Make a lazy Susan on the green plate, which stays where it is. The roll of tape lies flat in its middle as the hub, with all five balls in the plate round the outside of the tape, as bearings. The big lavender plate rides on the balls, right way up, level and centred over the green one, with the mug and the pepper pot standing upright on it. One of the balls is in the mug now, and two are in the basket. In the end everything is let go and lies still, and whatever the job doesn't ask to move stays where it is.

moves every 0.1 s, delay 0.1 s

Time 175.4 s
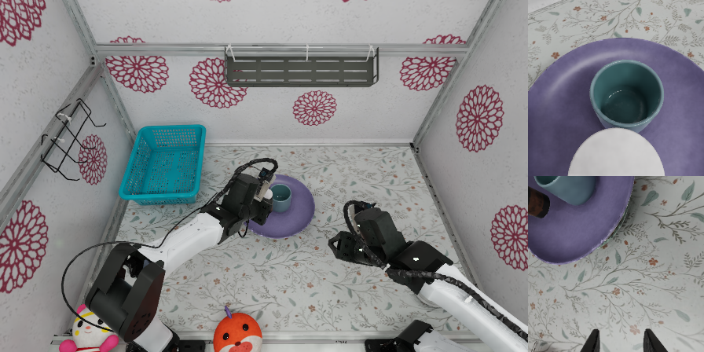C551 R546681336460577551589546501030 L501687374544564564583499444039

L499516496
L499510496
L499508496
L499509496
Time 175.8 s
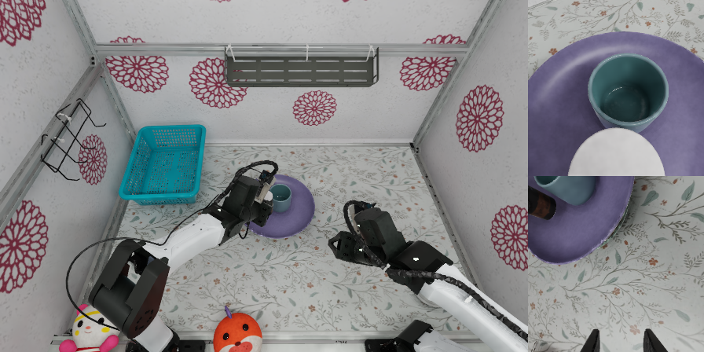C551 R546681336460577551589546501030 L501688374543564564583499444039

L499509495
L499508496
L500505497
L500502499
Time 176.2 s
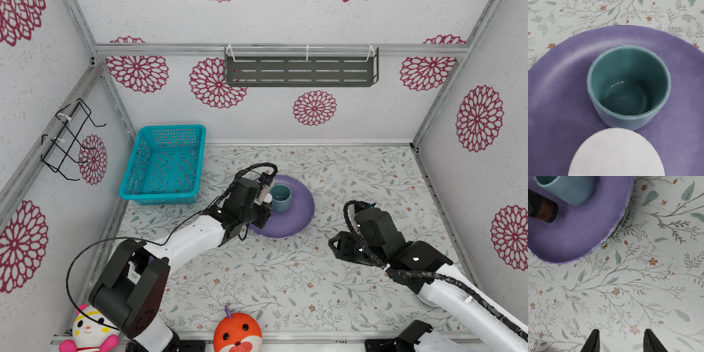C551 R546681336460577551589546501030 L501690373543565563583499444039

hold
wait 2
L501502500
L501504501501501500490
L501506501
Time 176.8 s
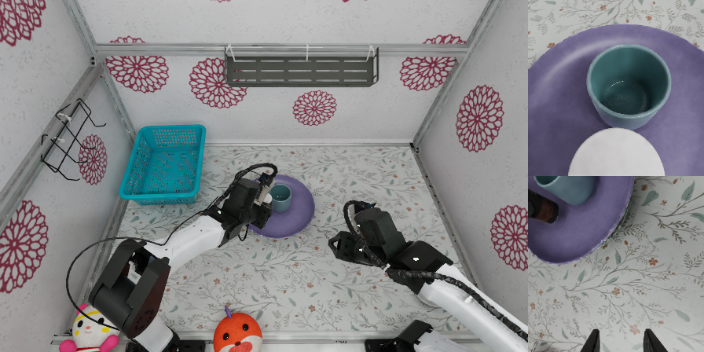C551 R546681336460577551589546501030 L501690373543564563583499444039

L501508500
L501508500
L501507501
L501508501
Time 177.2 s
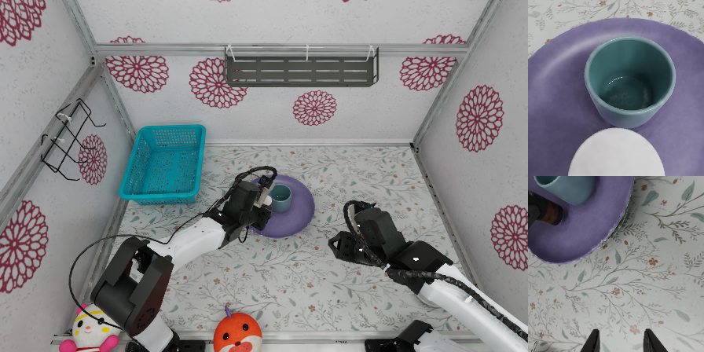C551 R546681336460577551589546501030 L500693373543565563583499444039

L500509500500501501490
L500507500
L501503500
hold
